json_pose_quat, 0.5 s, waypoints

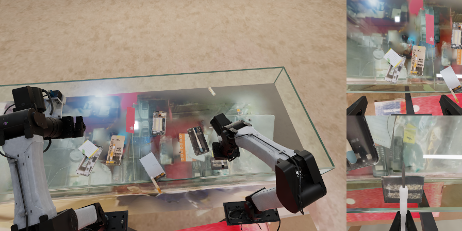R 216 -214 66, 1 1 -100, -3 -100 -1, 7. L 267 346 310, 45 0 -89, 1 -100 1, 95. Camera -99 7 923, 54 -3 -84, -7 -100 -2
{"right": {"position": [0.216, -0.214, 0.066], "rotation": [0.005, -1.000, 0.017, -0.003], "gripper": 0.007}, "left": {"position": [0.267, 0.346, 0.310], "rotation": [0.004, 0.973, 0.007, 0.232], "gripper": 0.095}}

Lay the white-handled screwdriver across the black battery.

{"right": {"position": [0.210, -0.213, 0.032], "rotation": [0.004, -1.000, 0.014, -0.003], "gripper": 0.002}}
